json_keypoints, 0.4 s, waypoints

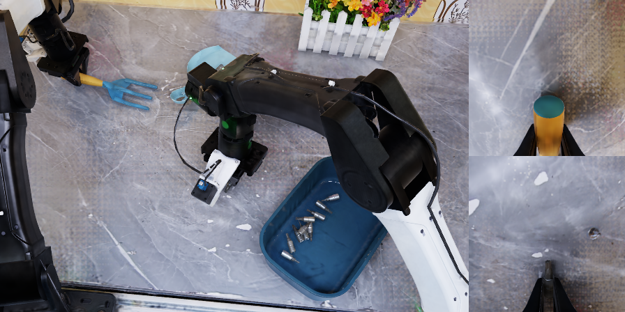R 271 41 14, -14 5 -99, 41 91 -2, 10. L 494 403 16, 10 -3 -99, 97 -23 10, 23. Camera -118 -4 726, 52 5 -85, 9 -100 -1
{"right": {"points": [288.2, 35.3, 132.7, 265.2, 27.2, 14.3, 277.4, 54.5, 13.8]}, "left": {"points": [481.8, 407.5, 135.6, 514.6, 398.4, 18.5, 472.7, 408.2, 14.0]}}

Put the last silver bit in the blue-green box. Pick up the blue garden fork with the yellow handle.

{"right": {"points": [288.9, 34.5, 182.6, 267.2, 31.7, 64.2, 275.5, 49.9, 63.9]}, "left": {"points": [491.3, 409.1, 205.5, 513.3, 401.9, 87.3, 494.0, 406.6, 85.1]}}
